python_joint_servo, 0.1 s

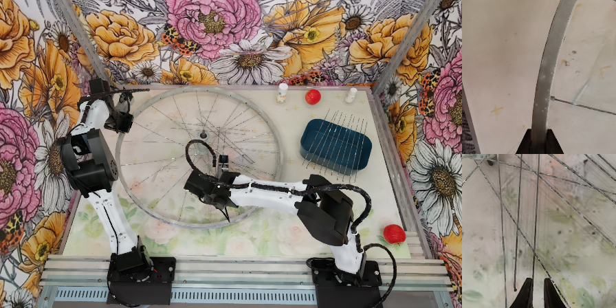R joints 67 118 87 -43 25 66, 243 73 68, 49 4 -87, -2 -100 -6, 13. L joints 17 125 102 -47 6 30, 485 437 79, 35 0 -93, -23 -97 -9, 13. Camera -124 29 928, 51 1 -86, 2 -100 -1
right.servo_j([1.161, 2.056, 1.510, -0.757, 0.442, 1.144])
right.gripper.move(0.013)
left.servo_j([0.292, 2.185, 1.783, -0.824, 0.101, 0.530])
left.gripper.move(0.013)

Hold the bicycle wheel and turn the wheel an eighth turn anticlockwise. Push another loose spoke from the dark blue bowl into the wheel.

right.servo_j([1.095, 1.968, 1.525, -0.828, 0.448, 1.119])
left.servo_j([0.296, 2.184, 1.774, -0.815, 0.106, 0.533])
left.gripper.move(0.008)
